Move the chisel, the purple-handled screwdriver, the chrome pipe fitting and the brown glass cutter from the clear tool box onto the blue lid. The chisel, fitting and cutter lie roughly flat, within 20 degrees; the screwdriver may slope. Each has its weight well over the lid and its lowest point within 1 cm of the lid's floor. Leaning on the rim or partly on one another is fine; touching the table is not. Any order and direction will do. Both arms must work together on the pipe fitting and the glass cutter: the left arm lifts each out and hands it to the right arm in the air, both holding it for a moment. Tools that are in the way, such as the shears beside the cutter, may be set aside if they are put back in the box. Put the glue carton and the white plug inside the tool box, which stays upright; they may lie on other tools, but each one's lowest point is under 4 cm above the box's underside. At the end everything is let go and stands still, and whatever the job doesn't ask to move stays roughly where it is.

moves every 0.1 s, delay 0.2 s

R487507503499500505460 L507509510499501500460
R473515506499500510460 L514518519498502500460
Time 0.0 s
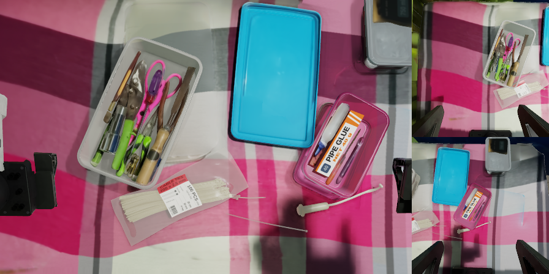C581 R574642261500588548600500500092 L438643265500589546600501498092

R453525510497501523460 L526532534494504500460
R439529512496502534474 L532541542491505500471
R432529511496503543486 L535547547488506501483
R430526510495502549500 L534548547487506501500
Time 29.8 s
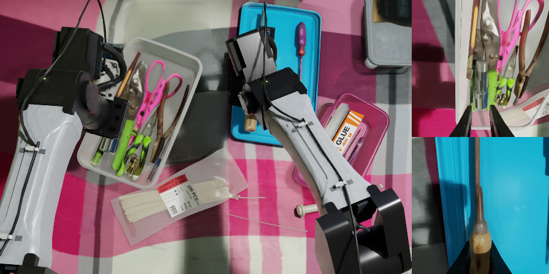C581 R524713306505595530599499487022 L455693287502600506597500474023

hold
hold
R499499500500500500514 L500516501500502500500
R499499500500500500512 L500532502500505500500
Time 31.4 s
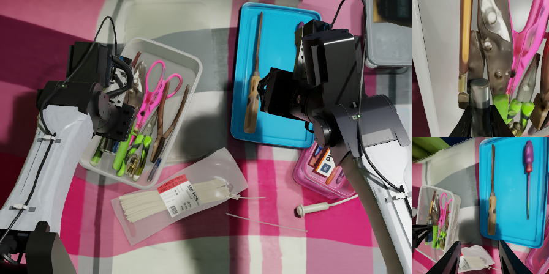C581 R528677297470587539593536490048 L456709289503600507596499471024

R485479452500494538500 L499503497
R478490458500494534500 L499503497
R475500473497495524500 L499503498
R476504485494497516500 L499503498
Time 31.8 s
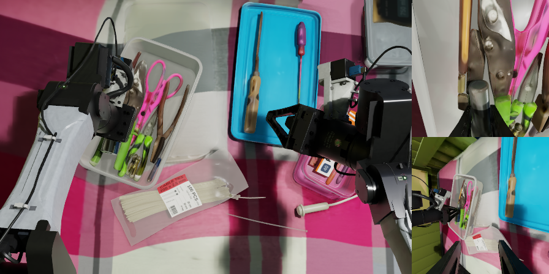C581 R528672281438566542572570497048 L456710289503600507596499470024

R483498493496498510500 L499503498
R489496493496498507500 L499502498
R494497494496499506500 L498502498
R495497495497499505500 L498502498
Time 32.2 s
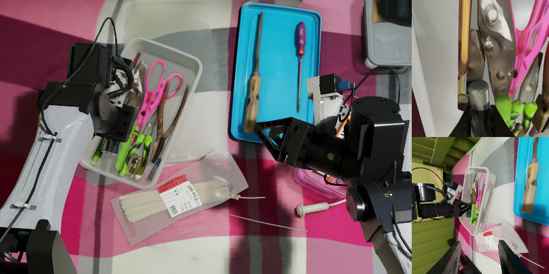C581 R523674278429557541562578498048 L456710289503600507596499470024

R495497495497498505500 L499502498
R496497494497498504500 L499502498
R496497495498498504500 L498501499
R498498497 L498500499
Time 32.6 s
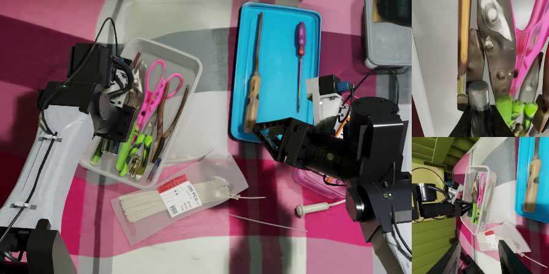C581 R522674278428556540560580497048 L456710288503600506596499470024

R499499498
L498499500
L498499501
L498499500
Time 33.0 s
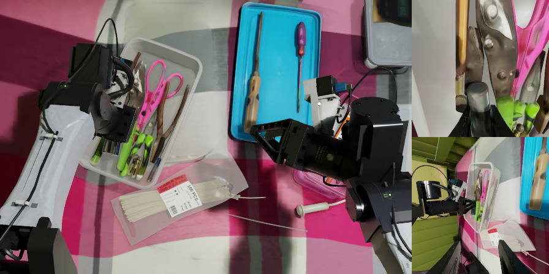C581 R521673277425555538558582496048 L456711288503600506596498470024

L498498501
L498498501500500501483
L498498501501500501483
L498498502501500501484
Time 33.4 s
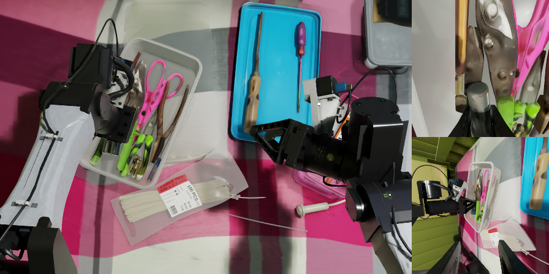C581 R521673277425555538558582496048 L456711288503600506595498470024

L499498501501500501485
L499498501500500501485
L499498501
L499490505
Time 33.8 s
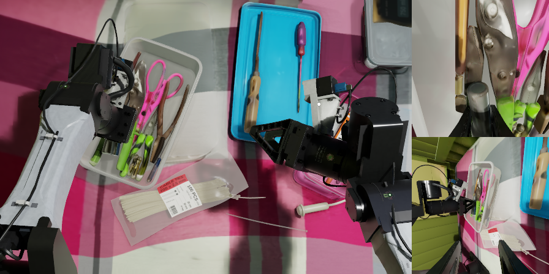C581 R521673277425555538558582496048 L456711288503600506595499470024

L499482509
L500475512
L504467517506500497490
L506456521508500496490
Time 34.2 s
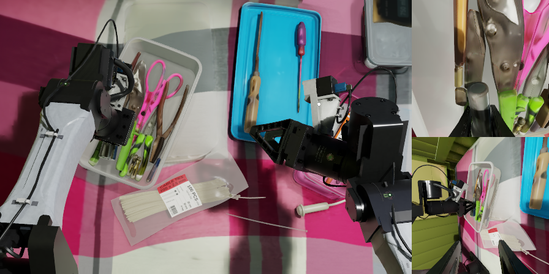C581 R521673277425555538558582496048 L454710286500600500595500470024

L509448524509500494490
L518441526509499490490
L526438523508498486490
L551448517505494474490
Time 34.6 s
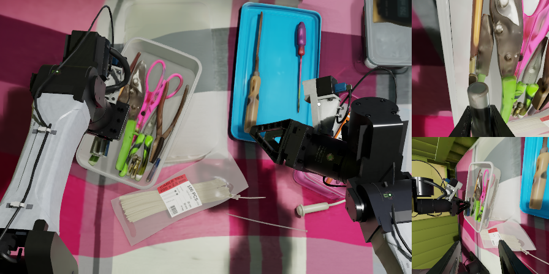C581 R521673277425555538558582496048 L452703287496600498595503470024

L575460512502490464490
L590469509499487454490
L599469509498486449490
L602462510498485445490
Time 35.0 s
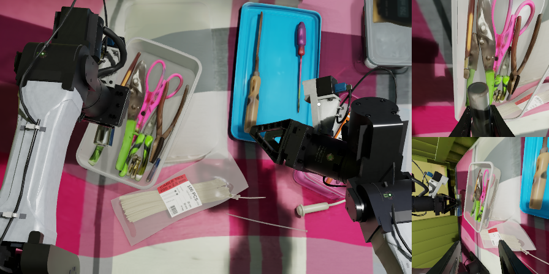C581 R521673277425555538558582496048 L460690290509600498597491476024

L603454512498485443490
L599454505496488446490
L594457496494490449490
L583460489493493457490
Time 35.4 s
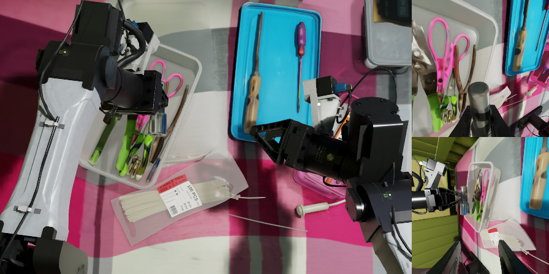C581 R521673277425555538558582496048 L483687295547588503588454489024

L572458483493496463490
L560454482495498472490
L551453483497501478490
L537454485498502482490
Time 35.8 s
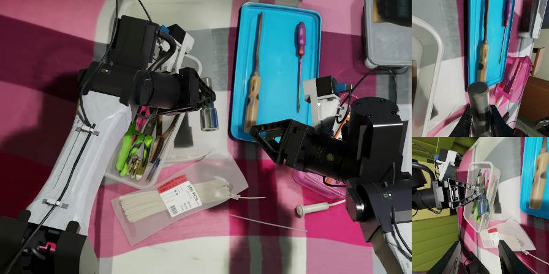C581 R521673277425555538558582496048 L503690296570571507572430499024

L527455487500503484490
L520456489501504485490
L519455490502505485490
L519455490503506485490
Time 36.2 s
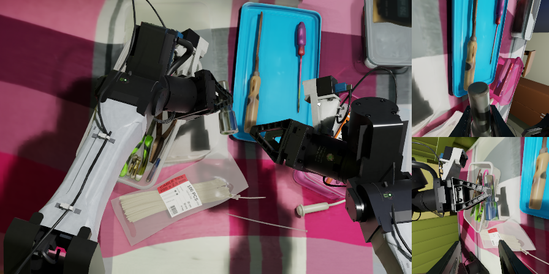C581 R521673277425555538558582496048 L510690295573568507568427504024

L519455490504506485490
L518458491504506486490
L515467492503505488490
L511479494500504491490
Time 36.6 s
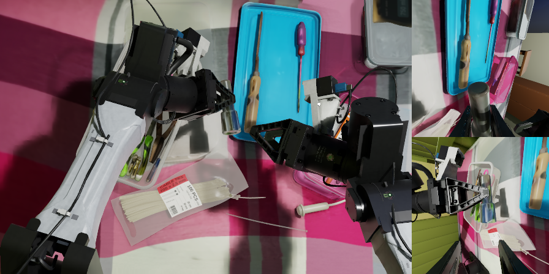C581 R521673277425555538558582496048 L511685294575565508565424504024

L507490496499503494490
L504494498499502496490
L503496500
L501498501
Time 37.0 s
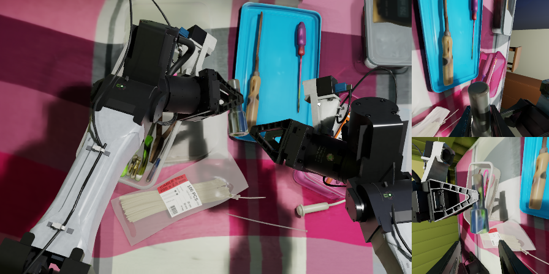C581 R521673277425555538558582496048 L514679293580559506559419501024

L500499502
hold
L500501502
L500502501
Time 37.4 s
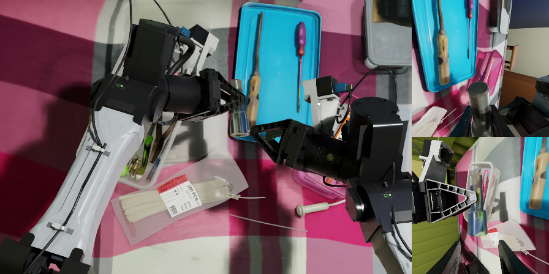C581 R521673277425555538558582496048 L514678292582557505558418500024

L499503501
L499503500
L499503500
L499503500
L499503500
R493506500 L499503500
R487511501 L499503500
R484515502 L499503500
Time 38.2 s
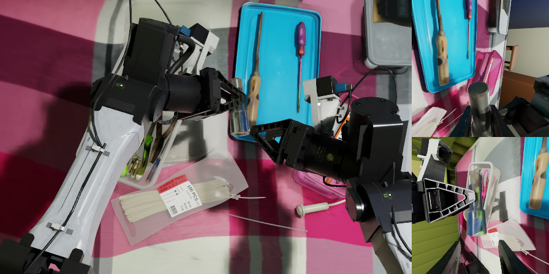C581 R521673277425555538558581496048 L515678293582557505557418500024

R486517502497501499500 L499503500
R488517504497502499500 L499503500
R488515505 L499503500
R485513506 L500503500
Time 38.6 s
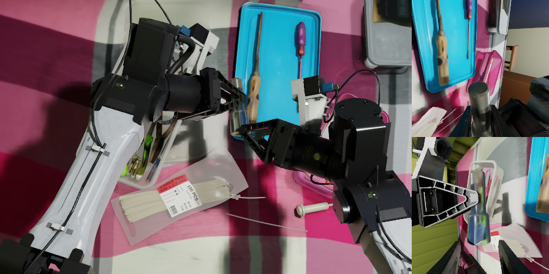C581 R517675278425554538558582498048 L515678293582557505557418500024

R483512506 L499503500
R488509505 L500503500
R495505504 L500503500
R498502504 L500502500
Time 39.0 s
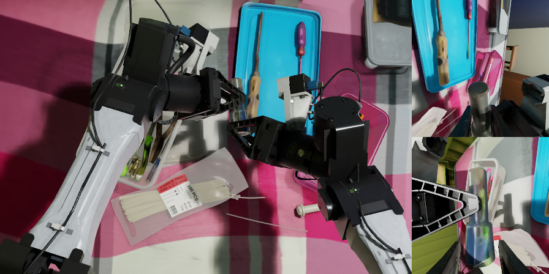C581 R512678279426555538558581497048 L515678293582557506558418500024

R498501503 L500502500
R498501503 L500502500
R498501502
R498501502
